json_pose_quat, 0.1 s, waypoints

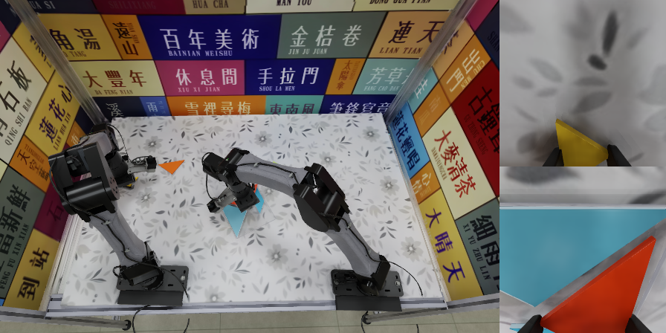R 255 50 21, 9 -15 -99, 87 49 0, 66. L 309 453 14, 1 0 -100, -92 -39 -1, 34. Camera -141 35 906, 51 0 -86, 2 -100 1
{"right": {"position": [0.255, 0.050, 0.021], "rotation": [0.075, 0.504, 0.859, -0.042], "gripper": 0.066}, "left": {"position": [0.309, 0.453, 0.014], "rotation": [0.003, -0.834, 0.552, -0.006], "gripper": 0.034}}

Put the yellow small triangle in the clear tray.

{"right": {"position": [0.255, 0.053, 0.024], "rotation": [0.073, 0.504, 0.860, -0.037], "gripper": 0.060}, "left": {"position": [0.308, 0.452, 0.013], "rotation": [0.002, -0.833, 0.553, -0.001], "gripper": 0.028}}
